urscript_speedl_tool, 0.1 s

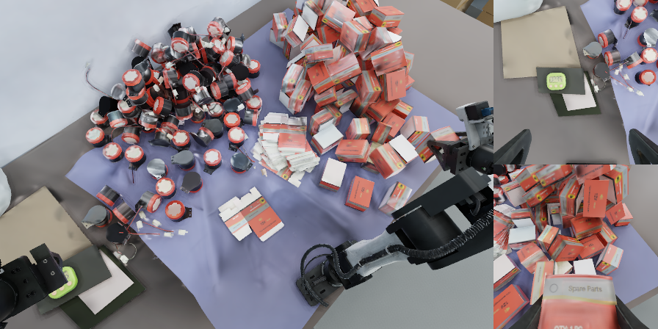R 461 594 349, -25 60 76, 93 -6 36, 53. L -355 501 41, -26 89 38, 85 2 53, 94. Camera 800, 0 90 43, 100 0 0

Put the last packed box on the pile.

speedl(in_tool([-0.042, 0.082, -0.006, -0.06, 0.03, 0.00]), a=5) # right
rq_move(126) # right
speedl(in_tool([0.000, 0.000, 0.000, 0.00, 0.00, 0.00]), a=5) # left
rq_move(0) # left
